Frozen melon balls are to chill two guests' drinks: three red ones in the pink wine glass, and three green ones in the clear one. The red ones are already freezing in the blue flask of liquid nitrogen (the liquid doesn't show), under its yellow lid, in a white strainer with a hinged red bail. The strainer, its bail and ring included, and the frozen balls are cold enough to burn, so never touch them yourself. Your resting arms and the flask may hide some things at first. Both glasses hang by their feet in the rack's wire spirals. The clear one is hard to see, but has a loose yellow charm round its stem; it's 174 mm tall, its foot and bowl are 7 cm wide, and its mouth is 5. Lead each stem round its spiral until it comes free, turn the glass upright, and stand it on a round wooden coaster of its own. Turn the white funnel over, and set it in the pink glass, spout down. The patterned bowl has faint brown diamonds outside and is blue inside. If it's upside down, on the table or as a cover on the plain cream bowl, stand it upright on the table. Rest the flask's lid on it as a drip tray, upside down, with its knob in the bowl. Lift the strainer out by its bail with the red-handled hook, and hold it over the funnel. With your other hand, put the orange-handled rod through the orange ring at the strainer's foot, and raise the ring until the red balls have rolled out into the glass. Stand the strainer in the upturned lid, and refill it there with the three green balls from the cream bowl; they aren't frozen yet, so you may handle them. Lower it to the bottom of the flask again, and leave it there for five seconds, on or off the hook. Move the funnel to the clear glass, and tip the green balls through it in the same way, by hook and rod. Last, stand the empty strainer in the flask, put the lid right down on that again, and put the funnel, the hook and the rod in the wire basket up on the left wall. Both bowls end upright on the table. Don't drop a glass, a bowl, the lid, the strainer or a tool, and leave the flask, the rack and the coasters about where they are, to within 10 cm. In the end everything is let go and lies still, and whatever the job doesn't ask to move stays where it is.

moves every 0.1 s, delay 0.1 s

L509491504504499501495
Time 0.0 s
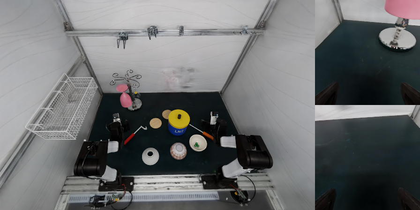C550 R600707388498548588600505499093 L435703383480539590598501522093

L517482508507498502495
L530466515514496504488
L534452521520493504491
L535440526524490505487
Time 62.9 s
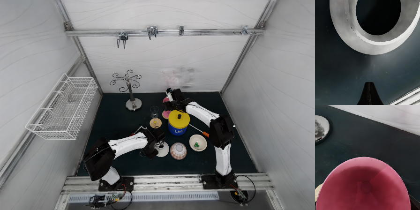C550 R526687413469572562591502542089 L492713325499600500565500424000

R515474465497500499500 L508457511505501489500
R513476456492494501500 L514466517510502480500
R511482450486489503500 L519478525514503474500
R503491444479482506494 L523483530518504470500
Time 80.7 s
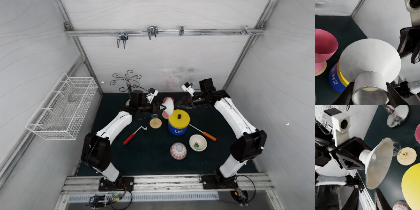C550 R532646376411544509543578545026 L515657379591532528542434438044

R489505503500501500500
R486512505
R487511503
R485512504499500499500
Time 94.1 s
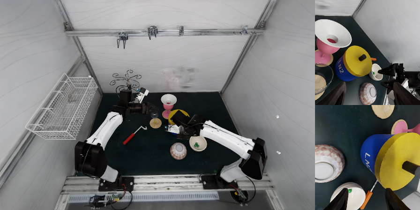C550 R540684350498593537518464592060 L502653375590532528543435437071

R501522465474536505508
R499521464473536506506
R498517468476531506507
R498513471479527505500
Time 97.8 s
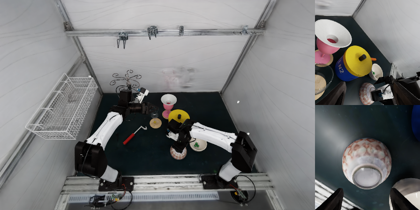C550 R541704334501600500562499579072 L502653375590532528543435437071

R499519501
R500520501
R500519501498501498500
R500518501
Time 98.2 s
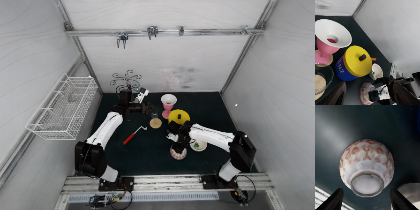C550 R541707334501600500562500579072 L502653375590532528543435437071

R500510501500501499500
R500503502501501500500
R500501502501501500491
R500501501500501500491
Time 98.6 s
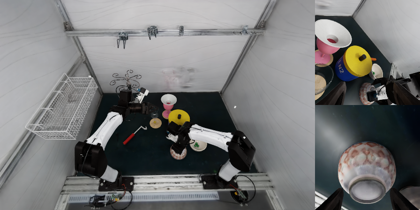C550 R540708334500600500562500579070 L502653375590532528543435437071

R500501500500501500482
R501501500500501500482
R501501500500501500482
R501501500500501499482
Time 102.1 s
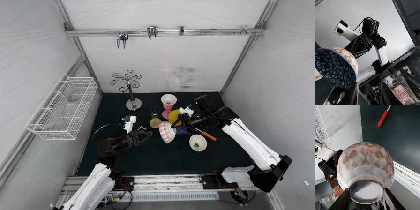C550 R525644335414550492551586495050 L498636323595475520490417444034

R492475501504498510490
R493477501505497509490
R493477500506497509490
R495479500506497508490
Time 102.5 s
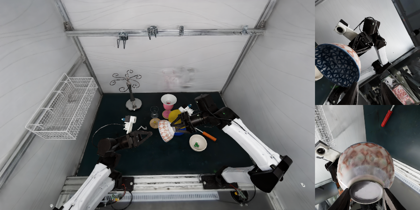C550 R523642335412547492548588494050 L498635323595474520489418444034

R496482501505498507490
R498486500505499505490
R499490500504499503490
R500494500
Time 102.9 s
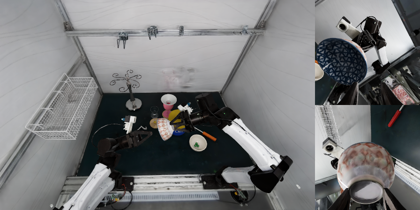C550 R522639335410543492543590497050 L498635323595474520490418444034

R501498500
R501502501
R501503501
R501503500
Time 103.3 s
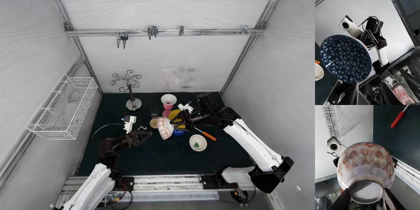C550 R522637335409542492542591499050 L498635323595474520490418444034

R500503500
R500503500
R501503500
R501503500
R501503500
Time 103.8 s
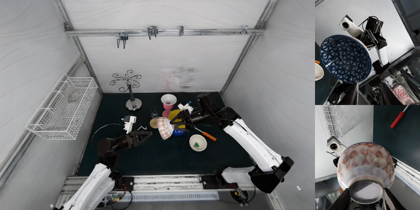C550 R522637335410542492542591500050 L498635323595474520490418444034

R500502500
R500502501
hold
hold
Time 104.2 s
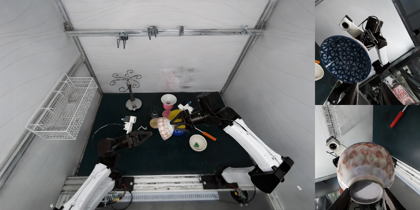C550 R522638335410542492542591500050 L498635323595474520490418444034

hold
L507497501502502498500
L513495503504504495500
L512495504503503496500
L507495502502501496500
L500491498502499496500
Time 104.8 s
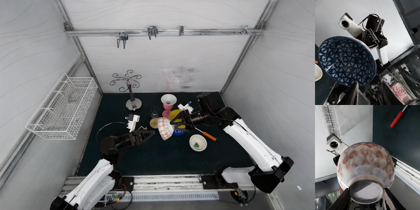C550 R522638335410542492542591499050 L501637326595474517488417445034

L499489496503499496500
L500493497
L501496499
L504497501500499500500
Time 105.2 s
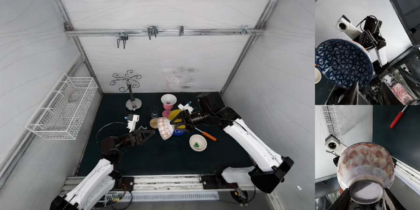C550 R522638335410542492543590500050 L501635325594471517486420442034

L507498503
L512496504501499501500
L515492505
L512490505
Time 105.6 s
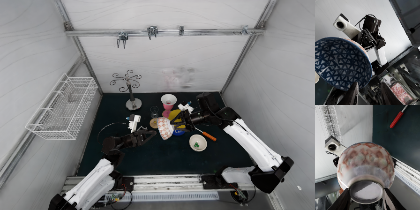C550 R522638335410542492543590500050 L504634324594471516485420442034

L510491507
L509493506
L510493505
L509492504
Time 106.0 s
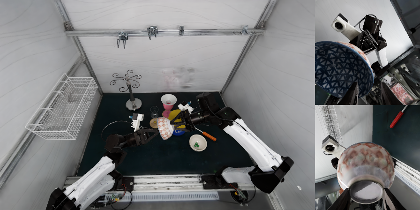C550 R522638335410542492543590499050 L507634325594471516486420442034

L508492504
L508491503
L507492503
L504493502
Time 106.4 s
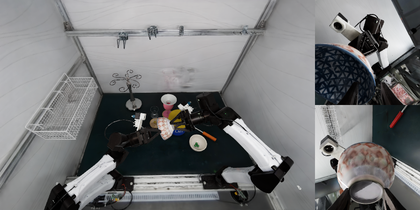C550 R522638335410543492543590499050 L510633326594472517486420442034

L501495501500500499500
L500494500500501499491
L500494499500501499491
L500494499501501499482
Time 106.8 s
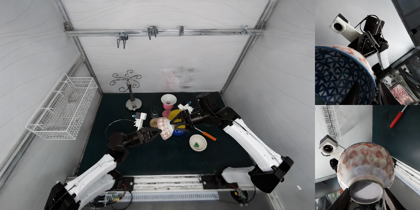C550 R522638335410543492543590499050 L510633326594472518486419443026

L500494499501501499483
L500494499501501499486
L501495499501501500490
L501497500500501500494
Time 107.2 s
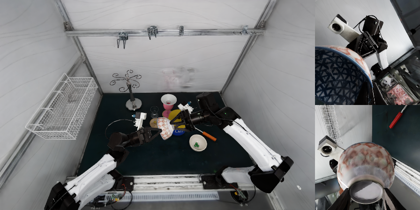C550 R522638336410543493543590499050 L510633326594471517486419442006

L501497499500501500495
R499499498 L500496499501500500495
R499499498 L500496499501500500495
R499499498 L500497498
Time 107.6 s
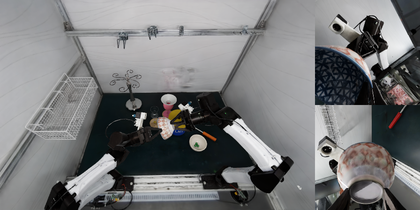C550 R523638336410543493543590498050 L510633327594471518486419443005

R499499498 L500497498
R499499498 L499497498
R499499498 L499497498
R499499498 L499497498
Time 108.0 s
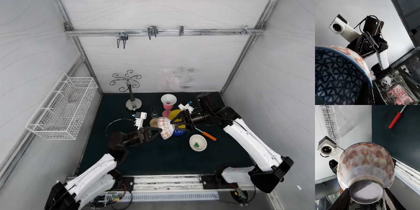C550 R523638336410543493543590498050 L510633327594472518486419443005

R499499498 L499497498
R499499498 L499497498
R499499498 L499497499
L500498499
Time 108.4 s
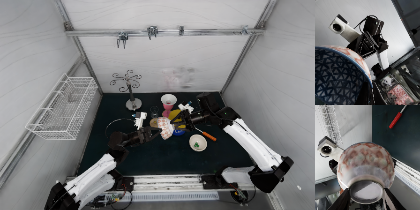C550 R523638336410543493543590498050 L510632327594472518487419443005

L500498499
R499500499500500500519 L500498499
R499500499500500500519 L500498499
R500500499500500500514 L500498499
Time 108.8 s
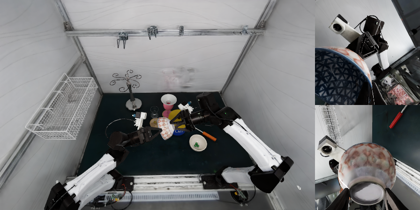C550 R522637336410542493542591500061 L510633327594472518487419443005

R502504501 L499496499
R502504501 L499496499
R502504501 L499496499
R502504501498501498507 L499496499
R502504501498501499507 L499496499
R502504501 L499496499
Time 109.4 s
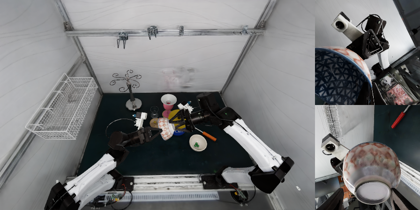C550 R522637335409541492541591501074 L510633326595472517486419443005

R502504501 L499497500
R501504501 L499501502
R501504501 L500503503
R511498502 L500503503
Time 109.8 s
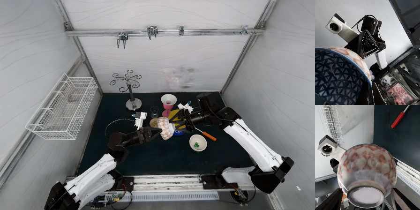C550 R522637335409541492542591500074 L510631326594470516485421441005

R521493503 L500503503
R534490507502500497500 L500503503
R541486510505498496500 L500503502
R536506520511494486495 L503510502500501507495
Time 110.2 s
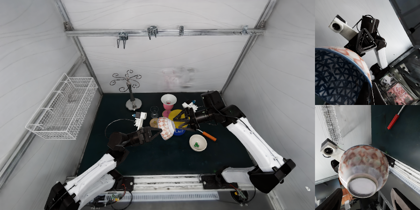C550 R529635338410544495544590498074 L510631326594470516485420442005

R529529527515492476495 L506517502503502513495
R517547530519489469492 L512529499507505524495
R513554532523488466495 L516541497509508532495
R512551538527489465493 L519551496510510537495
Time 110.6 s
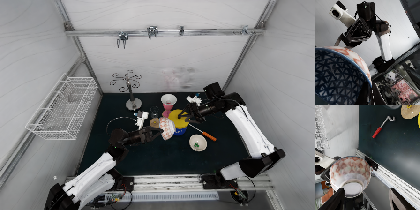C550 R537644350423564499563576515066 L513634326598484513496422437005

R511547544530490466500 L520562496509511541495
R513547548530492466493 L519569495508511543495
R515548550529493466495 L517571491507512543495
R516548552529494465493 L513569490508511543495
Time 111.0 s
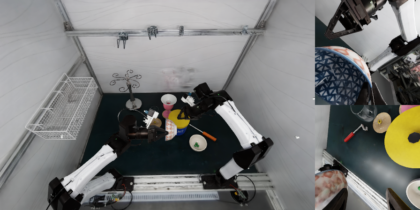C550 R539657360446583511580547538057 L520646327598520506518432429005

R516549553528495465500 L510567491509511542495
R514540549525496469495 L509564491510511542495
R513531545523497474500 L507562493511511542495
R510516533517498482500 L506560493511510542495
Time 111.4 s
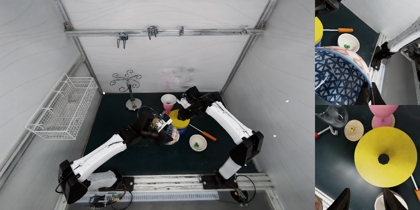C550 R543671372470592527586513550050 L526662326583556501534450420005

R507508522512499489500 L504558495510510542495
R503503514507500493500 L502557495510509542496
R502503509504500496500 L500556497510508542496
R501503506503500497500 L498555496510508542496
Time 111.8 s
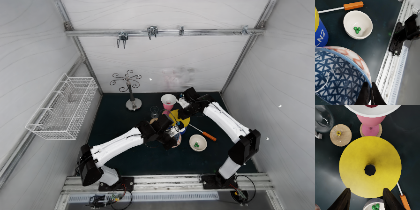C550 R544672376477591534586503551050 L532675325556583502540475412005

R500503505502500497500 L496554497510508543496
R500504504 L495552497510507544496
R499504502 L493552498510507544496
R500502501 L488546497508506541496
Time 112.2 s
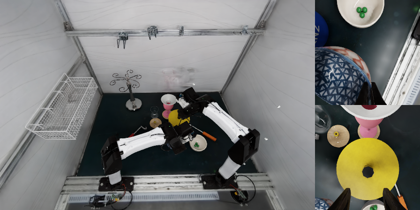C550 R544673377479591536586500551050 L539689325524597509536500407005

L483540497507504537496
L476526497504502528496
L474515497502500520496
L473508497500499515496
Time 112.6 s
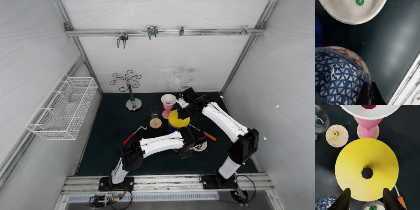C550 R544673377479591536586499551050 L541697325505599515530513406005

L476507497499499513496
L479508496499499511496
L480509495498499511496
L482509495498499510496
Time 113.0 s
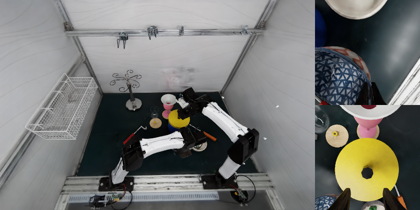C550 R544673377479591536586499551050 L539696325501599517530516406005

L485509495498500508496
L489507496498500506496
L493505497499500504496
L496503498
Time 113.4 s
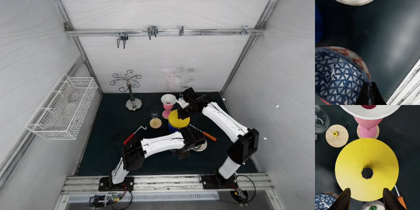C550 R544673377479591536586499551050 L535698325495599516529517406005

L498503499
L499502499
hold
hold
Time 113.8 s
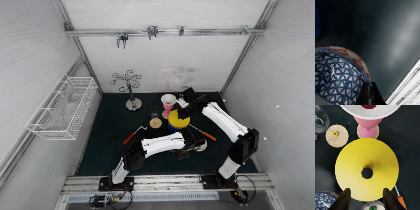C550 R544673377479591536586499551050 L534699324493599515528517406005

hold
L502499500
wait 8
R500510504 L502507501501500499496
R501520508 L503514501503500499496
R501519508 L503521501504500500496
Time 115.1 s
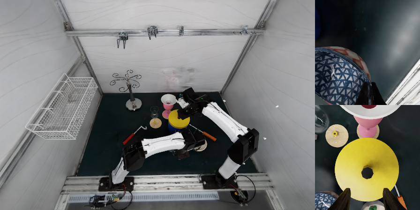C550 R544674377480591536586499551050 L535699324493599516528517406005

R500512508 L502524500505499500496
R498503508 L503517501504499499496
R499503507 L502510503503499499496
R500504505 L502504504
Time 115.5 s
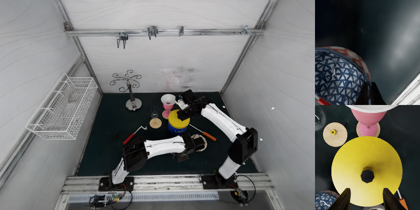C550 R544677378480591536586499551050 L535705323492598519528520406005

R500504505 L501502503
R499507504 L499502502
R498510504 L498502502
R496514504 L498505501
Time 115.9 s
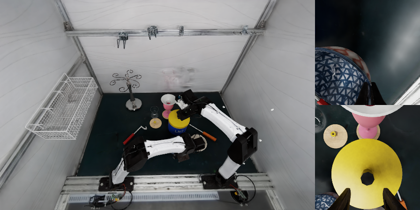C550 R544678379479591536586499552050 L536705324494598520529521407005

R495517506 L498508501
R494518507 L499512500
R494519508 L500514501
R495515507 L500514501
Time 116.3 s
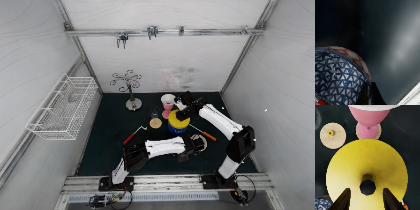C550 R543683380479591536586499552050 L535708324493598520529521407005

R496511506 L500512501
R499506506 L501507501
R502503505 L501504501
R503502504500501501491 L501502501500500499516
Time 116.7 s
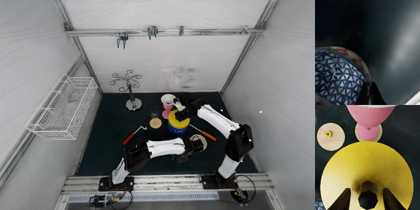C550 R542686382479591536586499552050 L535711324493598520529521407005

R501503502500500500491 L500501501500500500516
R501503501499500500482 L500502500500500500513
R501503500499500500482 L499502499
R501503500499500500482 L499502498
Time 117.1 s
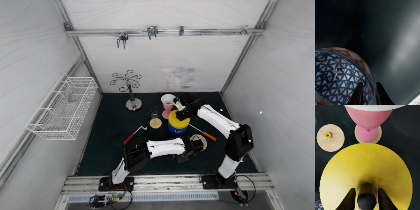C550 R542686382479591537586499552027 L536711325493597522529523407019

R501503500499500500483 L499502498
R500502500499500500484 L499502498
R500502500499500500491 L499501498
R500502500499500500491 L500501498
